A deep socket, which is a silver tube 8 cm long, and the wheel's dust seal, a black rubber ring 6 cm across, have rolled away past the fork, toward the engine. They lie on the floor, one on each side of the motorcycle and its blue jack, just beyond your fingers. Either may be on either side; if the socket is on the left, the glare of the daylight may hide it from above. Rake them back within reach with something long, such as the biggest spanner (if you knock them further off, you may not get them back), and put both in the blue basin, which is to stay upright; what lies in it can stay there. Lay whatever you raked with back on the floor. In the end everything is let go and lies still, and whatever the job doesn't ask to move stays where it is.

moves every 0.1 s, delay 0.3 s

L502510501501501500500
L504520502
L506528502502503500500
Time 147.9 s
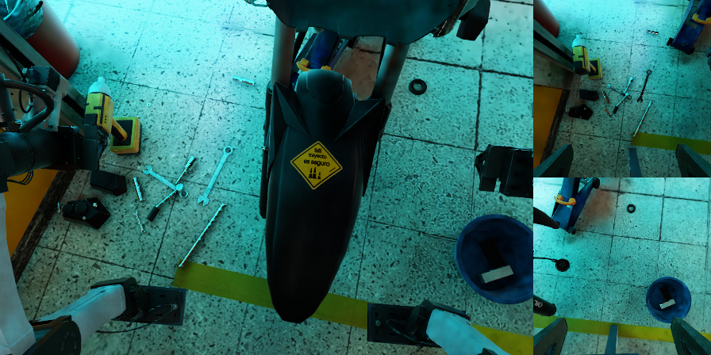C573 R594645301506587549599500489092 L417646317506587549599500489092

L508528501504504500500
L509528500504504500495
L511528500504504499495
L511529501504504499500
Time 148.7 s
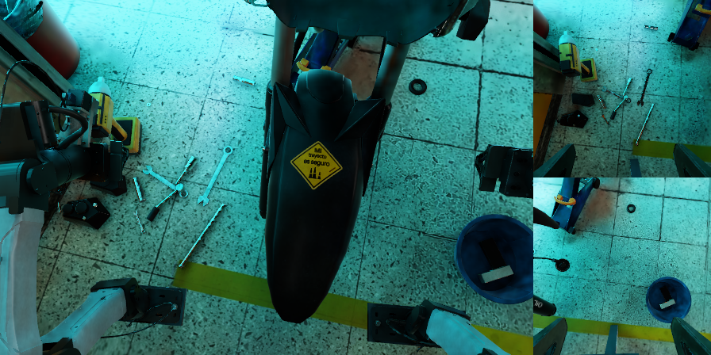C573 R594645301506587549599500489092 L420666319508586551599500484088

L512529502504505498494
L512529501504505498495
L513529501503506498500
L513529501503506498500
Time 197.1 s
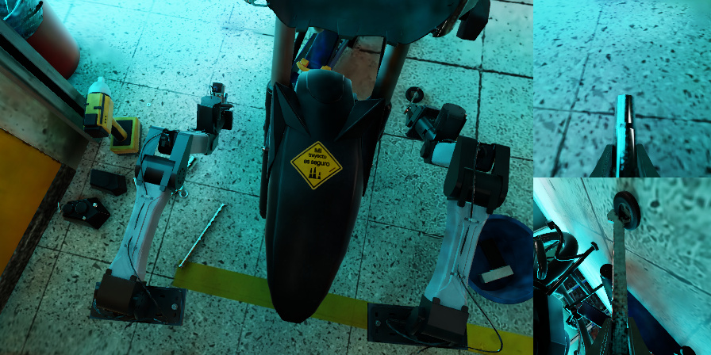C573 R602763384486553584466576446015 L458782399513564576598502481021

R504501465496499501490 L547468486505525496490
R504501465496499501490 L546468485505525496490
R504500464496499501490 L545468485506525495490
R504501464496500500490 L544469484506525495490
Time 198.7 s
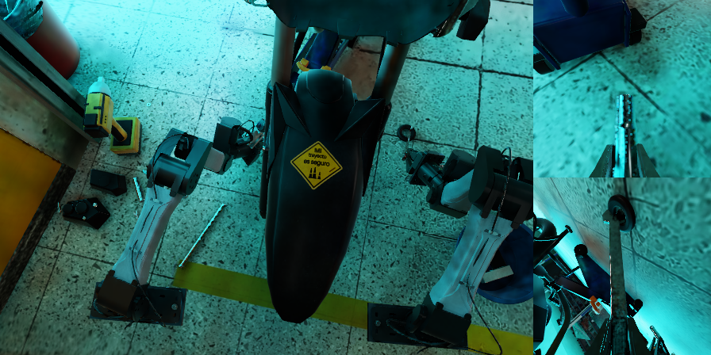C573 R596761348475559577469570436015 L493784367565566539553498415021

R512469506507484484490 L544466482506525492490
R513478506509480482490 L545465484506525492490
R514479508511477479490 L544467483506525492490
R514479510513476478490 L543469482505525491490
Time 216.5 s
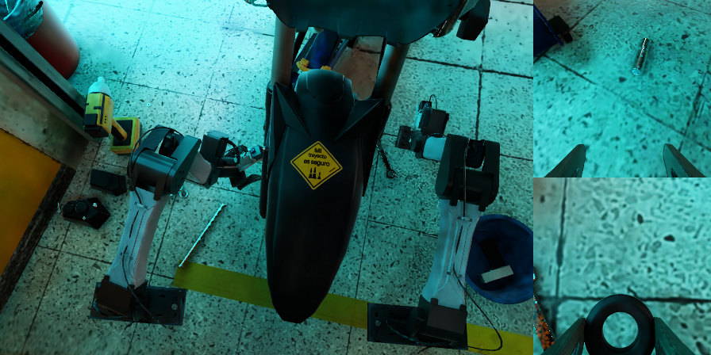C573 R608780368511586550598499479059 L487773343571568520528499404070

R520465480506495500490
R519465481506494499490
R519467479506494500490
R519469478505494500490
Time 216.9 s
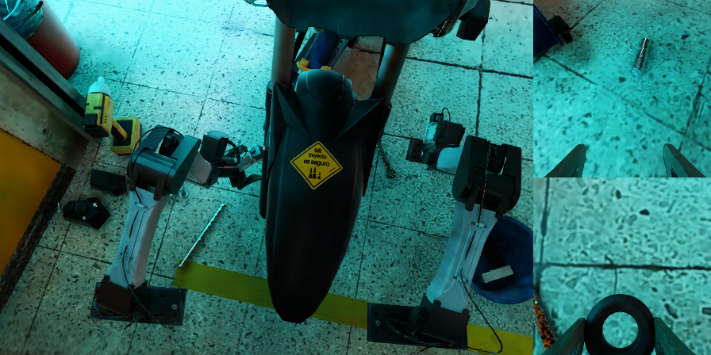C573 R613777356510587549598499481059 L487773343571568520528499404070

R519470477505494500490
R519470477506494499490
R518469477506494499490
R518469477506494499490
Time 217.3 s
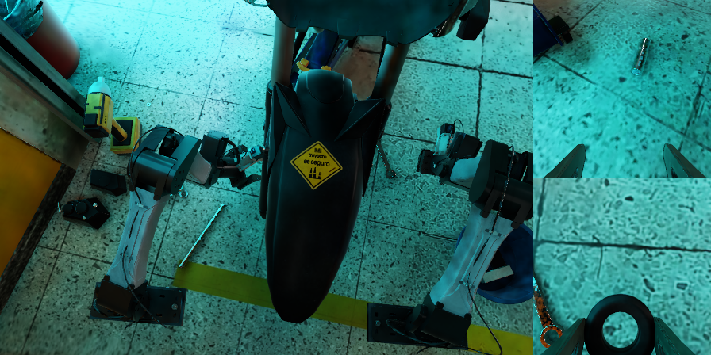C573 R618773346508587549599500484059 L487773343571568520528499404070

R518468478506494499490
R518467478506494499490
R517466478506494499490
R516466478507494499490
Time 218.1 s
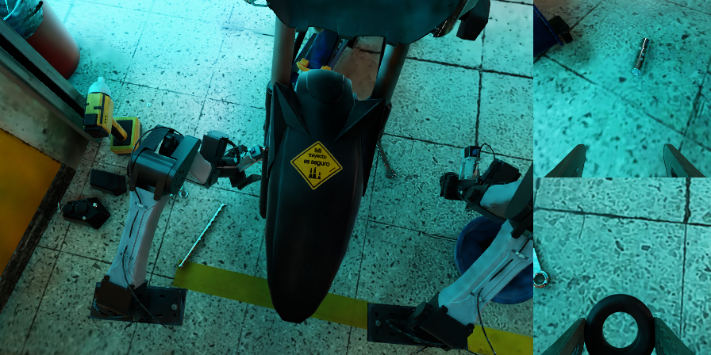C573 R628764326505586551599501489059 L487773343571568520528499404070

R513471473505493499490
R513471473506493499490
R512474472506493499490
R513476472506493499490
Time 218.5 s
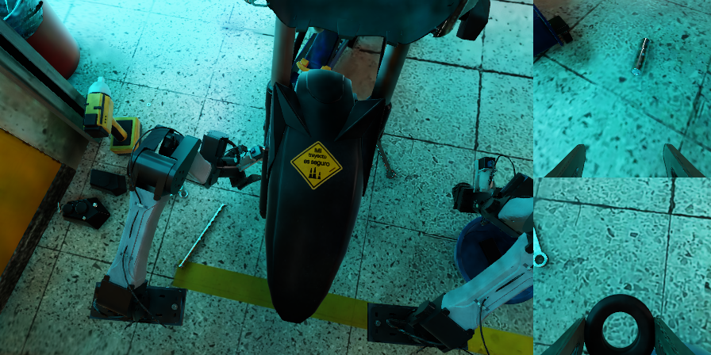C573 R633758317503586551600502491059 L487773343571568520528499404070

R513480471506493499490
R512482471506492498490
R512487471506492498490
R511490471506492498490
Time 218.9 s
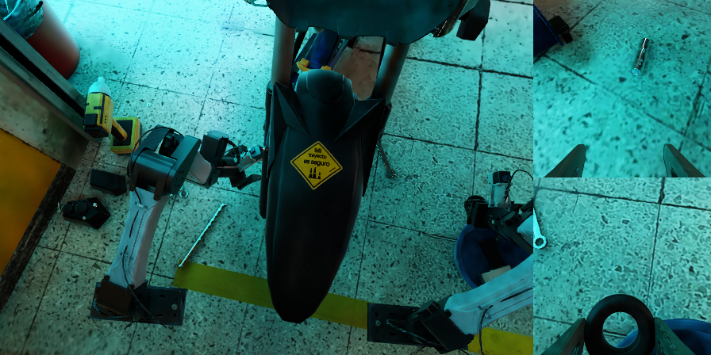C573 R637755306501586552600503494059 L487773343571568520528499404070

R511494472505492498490
R511498473505492498490
R507497484505493498490
R507503489506494498490
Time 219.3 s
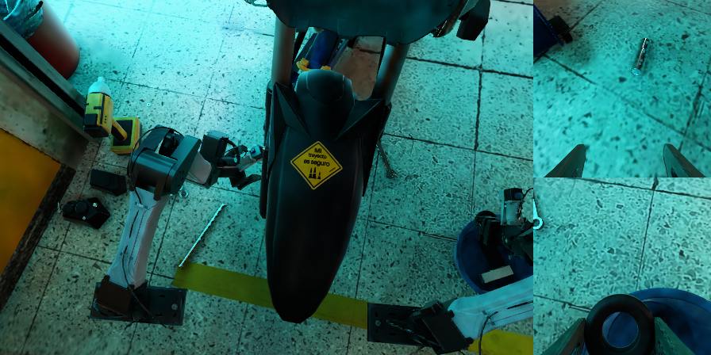C573 R642755296499585552600503497059 L487773343571568520528499404070

R504508492505495499490
R504510491504496500490
R503506493504497500490
R505503496505498500490
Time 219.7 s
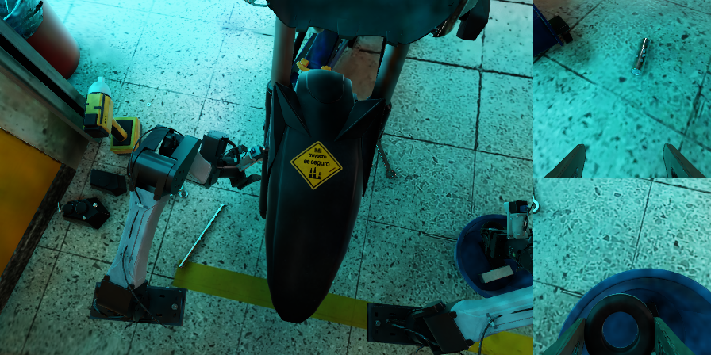C573 R645756289498585553600501502059 L487773343571568520528499404070

R504502498505498500490
R504503498505499500490
R503502498505499500490
R504502498505499499490
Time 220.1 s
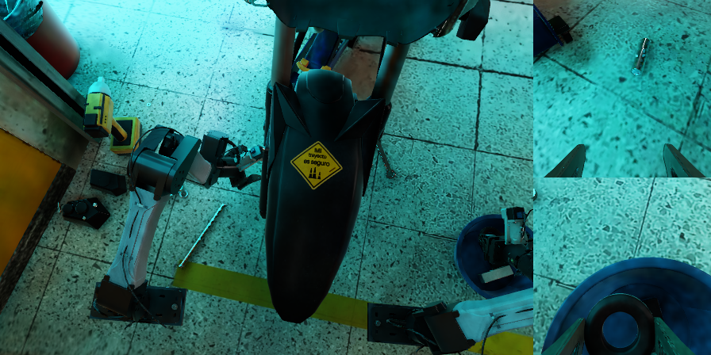C573 R645761286496585553600502504059 L487773343571568520528499404070

R505502498505499499490
R504500499504499499490
R503497500504499500490
R504495501505500499490
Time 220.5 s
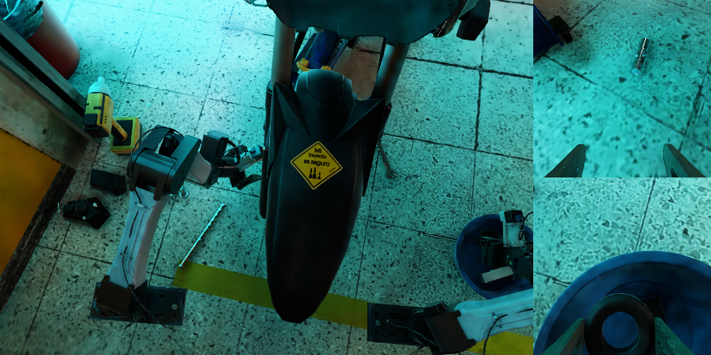C573 R646764285495585553600502505059 L487773343571568520528499404070

R504495501505500499490
R501495500504500500490
R501495500504500501490
R501495500504500500490
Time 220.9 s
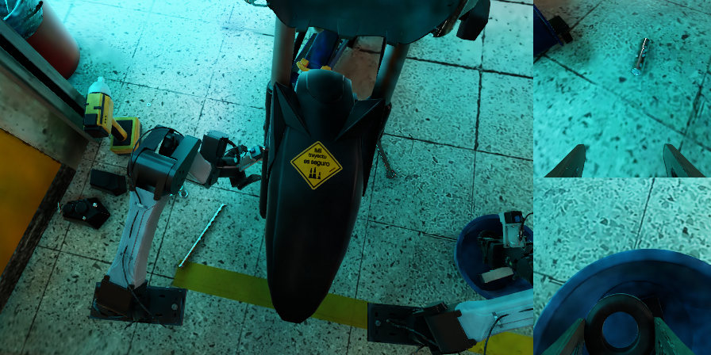C573 R646765285496585553600502505059 L487773343571568520528499404070

R501495500504500500490
R500495499504500501490
R500495500504500501490
R500495500504500501490
R500495500504500501490
R500495500504500501490
R500495500504500500490
R501504500504500501490
R502514501503500501490
R502523501503500500490
R501526501503500500490
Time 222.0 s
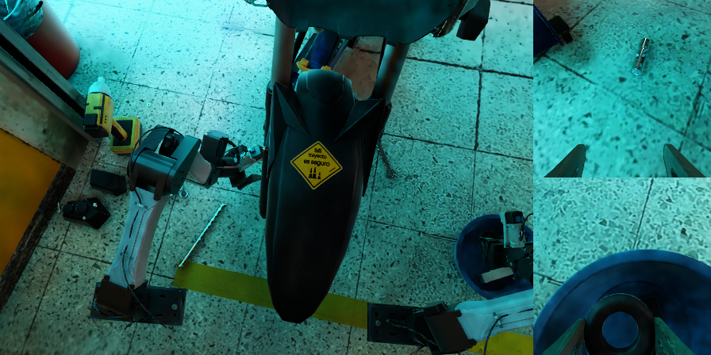C573 R647765285496584554600502505059 L487773343571568520528499404070

R500516501
R501513501
R503512502503500499490
R503511502503500499490
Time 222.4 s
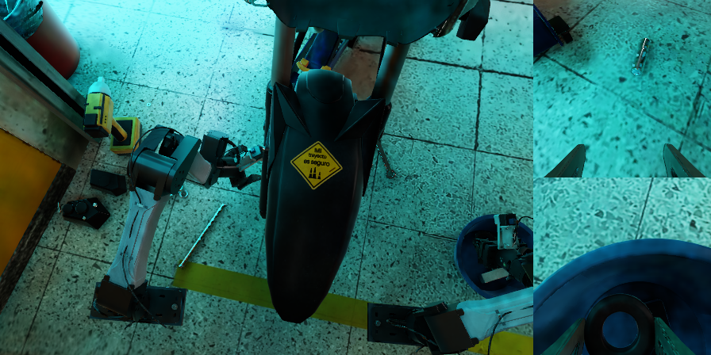C573 R647773285495584554600502505059 L487773343571568520528499404070

R500511500
R500509500
R502507501
R501504501
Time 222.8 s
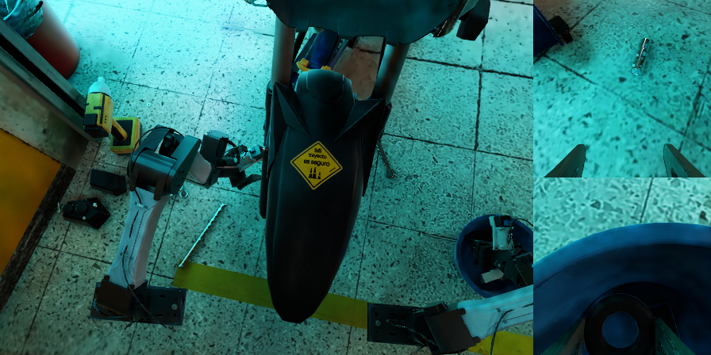C573 R647779285495584554600502505059 L487773343571568520528499404070

R501504501
R502504501
R501505501
R501504501
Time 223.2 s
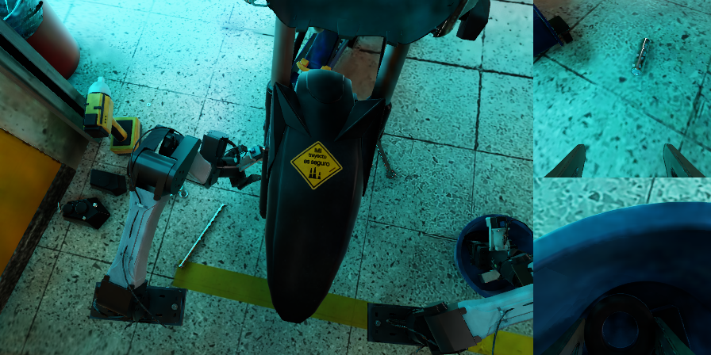C573 R647782285495584554600502505059 L487773343571568520528499404070

hold
hold
R499500498502500500518
R499500498501500500518
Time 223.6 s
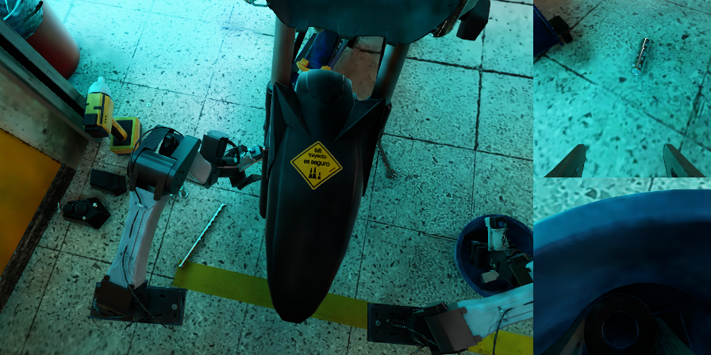C573 R647784286496583555600502505059 L487773343571568520528499404070

R498499498501500501515
R499499498
R499499498
R499499498
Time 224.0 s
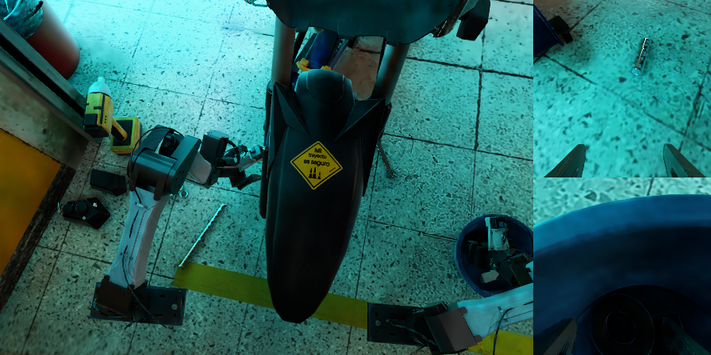C573 R647784286496583556600501506075 L487773343571568520528499404070

R499499498
R499499498
R499499498
hold
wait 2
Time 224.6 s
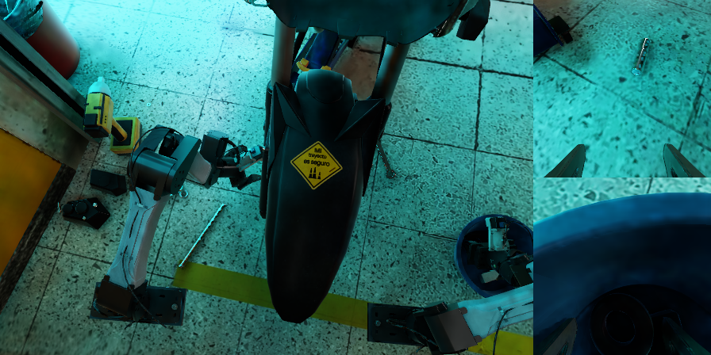C573 R648784286496583556600501506075 L487773343571568520528499404070

hold
R504491502501500498500
R509482504501500497500
R508470503501500497500
R512458504501500496500
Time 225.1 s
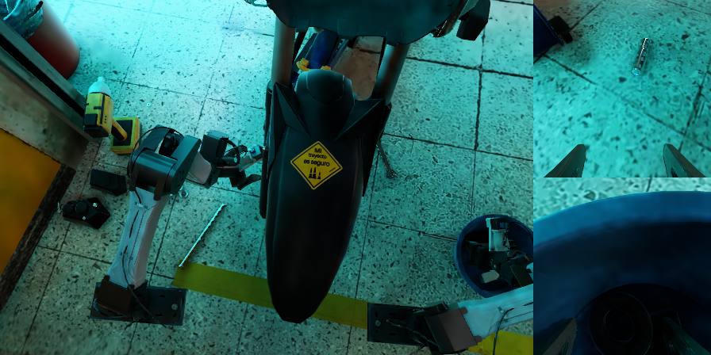C573 R648784286496583556600501506075 L487773343571568520528499404070

R514452505502500495500
R514451505502500495500
R510454504501500496500
R508455503501500496500
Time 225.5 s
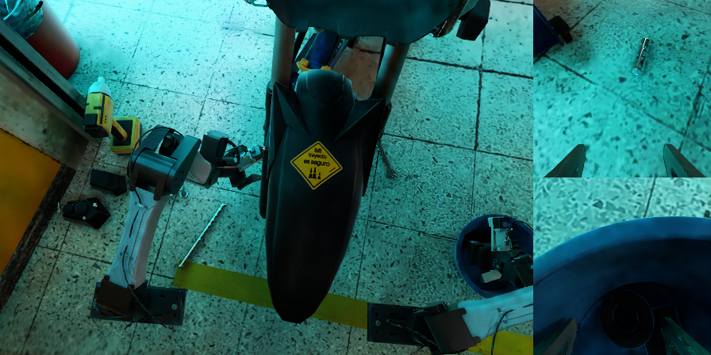C573 R646779285494583556600503506075 L487773343571568520528499404070

R508454504501500496500
R507454504501500496500
R501458507502498496494
R494463510503496497494
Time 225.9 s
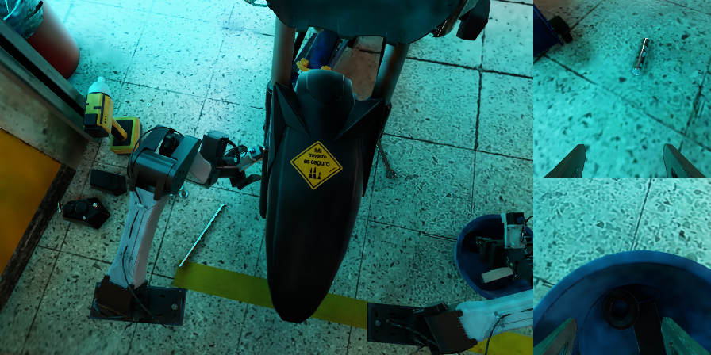C573 R648765286496583556600502506075 L487773343571568520528499404070

R482478514503492498490
R474489518504489498493
R467497522504487498495
R467498523505486498500
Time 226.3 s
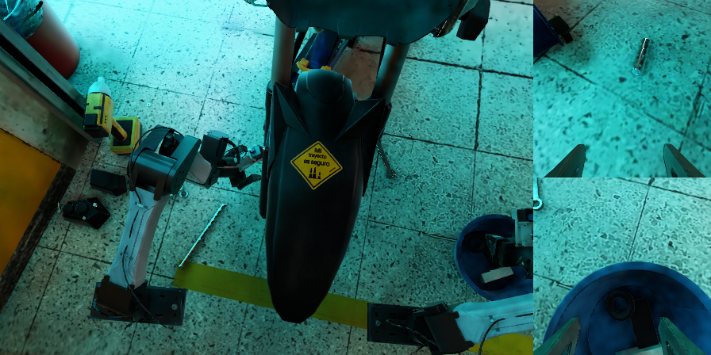C573 R648754286496582557600501506068 L487773343571568520528499404070

R469499523505486498500
R468500522505486499500
R466503520504487500500
R463506519504487501500
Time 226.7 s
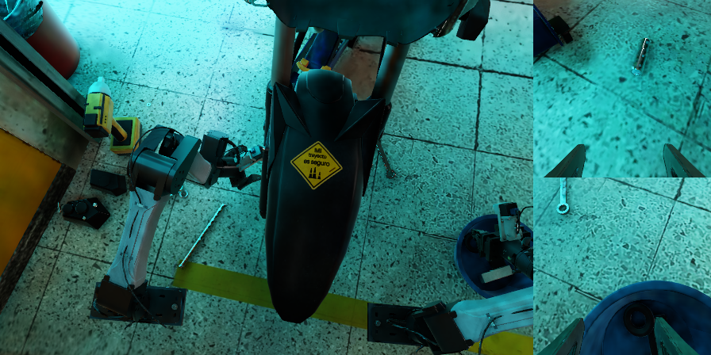C573 R639754291489580558599501517062 L487773343571568520528499404070

R462508518503487502500
R461508518503487502500
R462506518503487502500
R462506517503487502500
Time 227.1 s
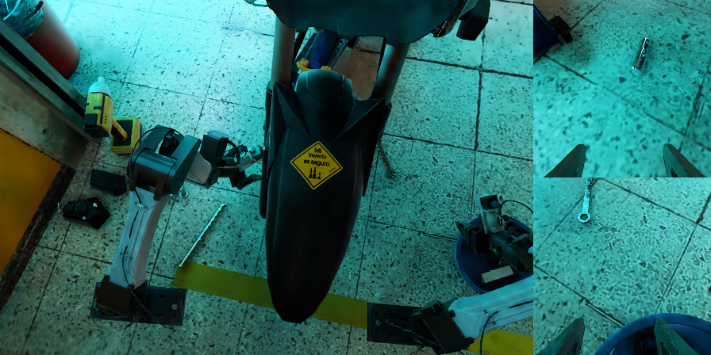C573 R628755298481578560595499532062 L487773343571568520528499404070

R462507517503487502500
R462507516503487502500
R461507516503487502500
R462507516503487502500
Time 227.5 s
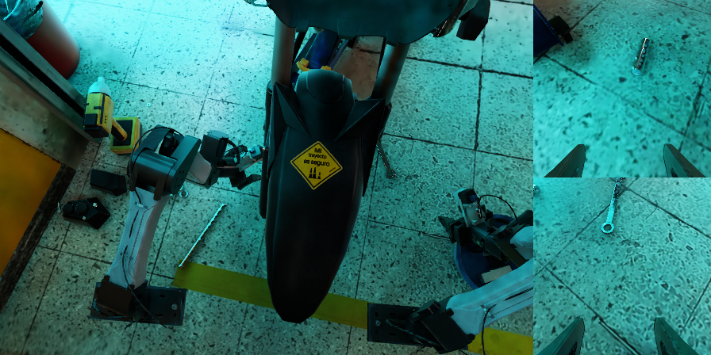C573 R619758303472576559591500542062 L487773343571568520528499404070

R462507516502487503500
R463507516502488503500
R465506519503488502500
R467505522504488502500
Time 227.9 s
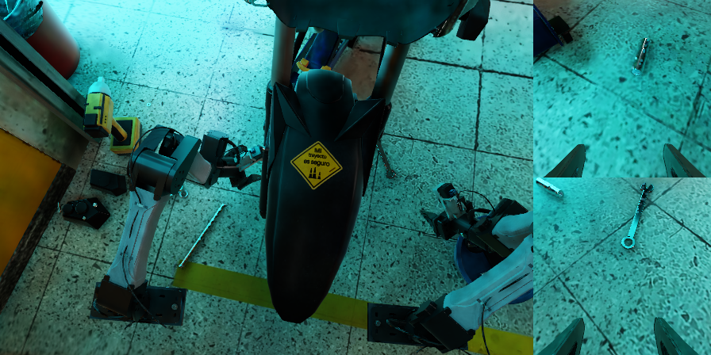C573 R606761309462573556583500556062 L487773343571568520528499404070

R467505521503488503500
R467506521503489503500
R466506521503489503500
R465506520502489504500
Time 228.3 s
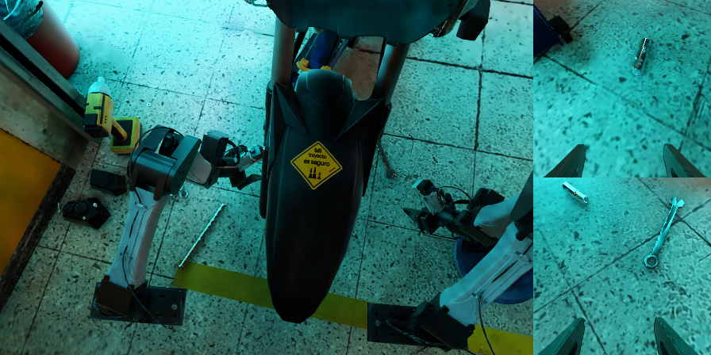C573 R595763313452571552574500568062 L487773343571568520528499404070

R465506521502489504500
R466506521502489504500
R465506520502489504500
R464506518501489504500
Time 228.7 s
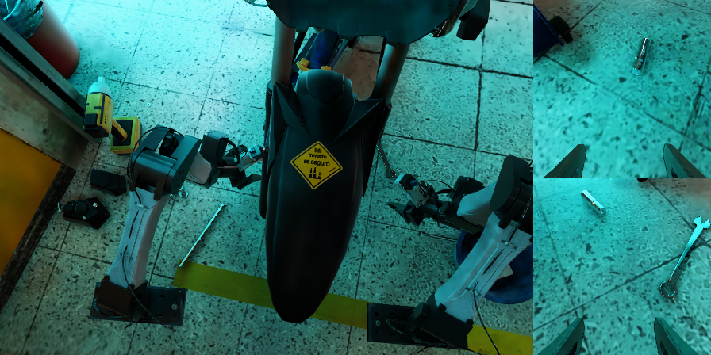C573 R584766319444569547564500577062 L487773343571568520528499404070

R463506517501489504500
R463506517501488504500
R463506516500488504500
R463506516500488504500
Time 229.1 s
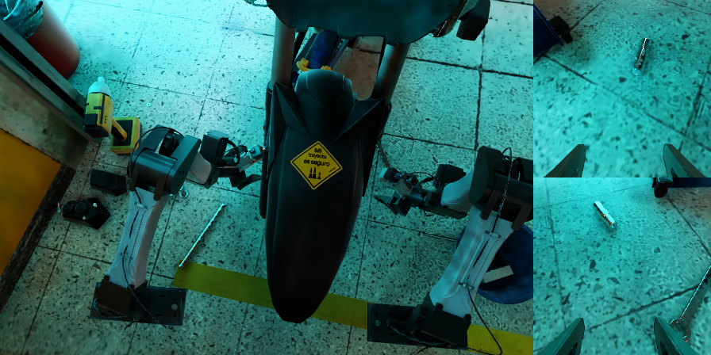C573 R574769325437566541554499584062 L487773343571568520528499404070

R463506516501488504500
R462506516501488504500
R461505515501488504500
R461504515502487504500
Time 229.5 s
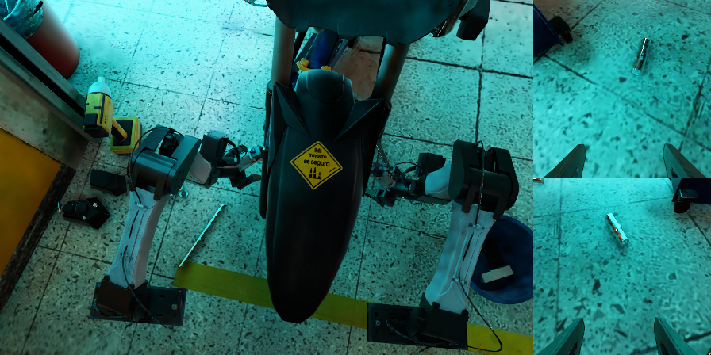C573 R564771331430563533543501590062 L487773343571568520528499404070

R461504515502487504500
R461504515502487504500
R461503514502487504500
R461503514502487503500
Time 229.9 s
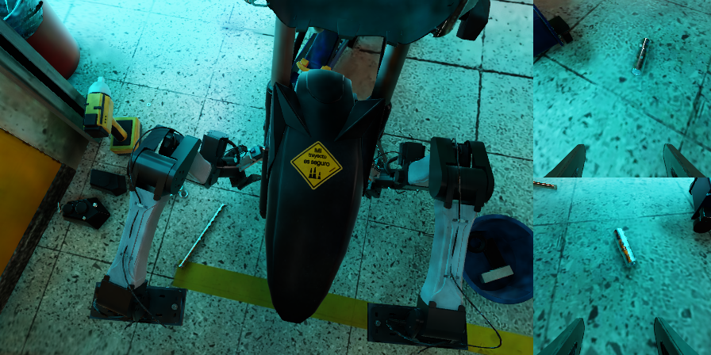C573 R553774336424560524531502595062 L487773343571568520528499404070

R471501509502490503500
R474501508503491502500
R476501507502492502500
R475502508502492502500
